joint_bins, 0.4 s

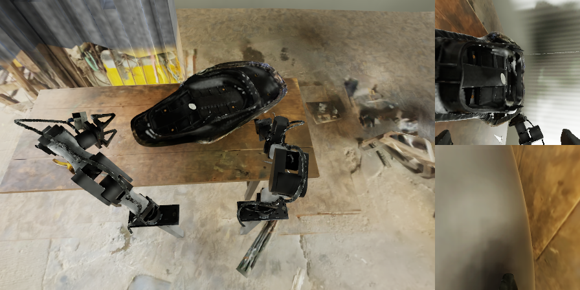R joints -13 85 29 28 -28 74, 387 -238 104, 86 29 -42, -39 -16 -91, 0. L joints 51 91 78 -79 73 11, 297 344 264, 74 -61 -29, 13 -29 95, 92. Camera -184 -27 989, 46 -2 -89, -5 -100 0

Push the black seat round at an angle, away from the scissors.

127 176 180 120 106 120 0 128 128 128 128 128 128 255
